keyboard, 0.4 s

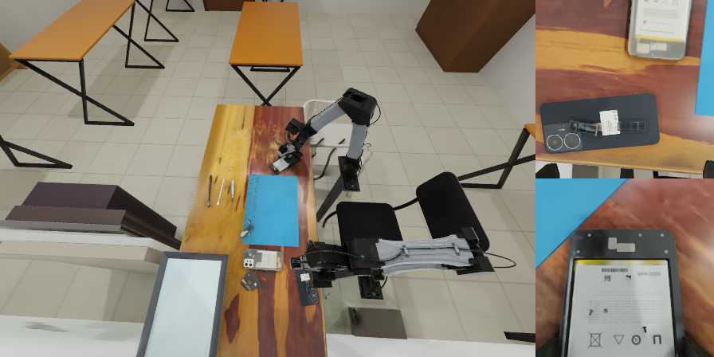R 94 870 612, -52 76 -39, -60 0 80, 76. L 148 751 76, -36 93 -2, -5 0 100, 92. Camera 881, 0 87 50, 100 0 0

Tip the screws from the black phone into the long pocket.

R> a7 r29 w2 i2 j4 x11
